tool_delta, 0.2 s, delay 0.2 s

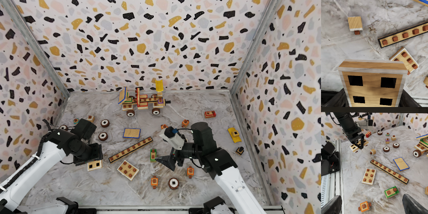R -13 642 313, -87 41 26, 33 11 94, 91. L -319 753 327, 7 99 15, 97 -10 20, 64. Camera 907, -2 77 63, 100 3 0

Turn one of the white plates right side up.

R527454481521514511501 L528594450443527511459
